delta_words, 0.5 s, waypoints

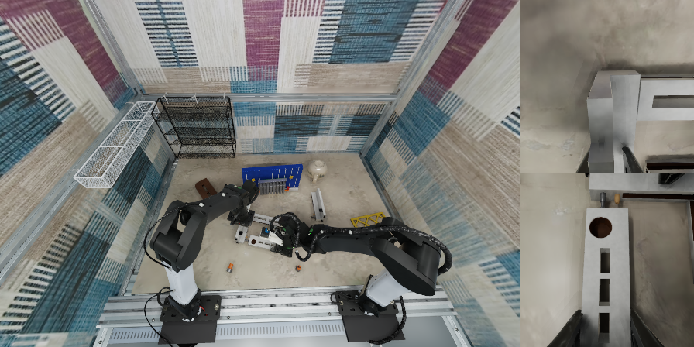R 45 783 253, -56 82 13, 22 0 98, 40. L -88 770 341, 0 100 1, 97 0 -25, 26. Camera 799, -1 77 63, 100 1 0

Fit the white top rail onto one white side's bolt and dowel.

R left 8 up 2 away 3 tipaway 0 close 2 L left 2 down 7 near 1 tipaway 0 close 1
